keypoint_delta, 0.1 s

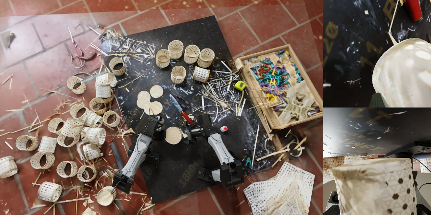R 110 1288 181, -84 54 -5, 7 1 -100, 84. L 21 1329 182, 57 81 11, 82 -56 -9, 0. Camera 1423, 0 96 26, 100 0 0

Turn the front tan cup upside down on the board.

R488512489540546497540544506 L520497483477517502474513499
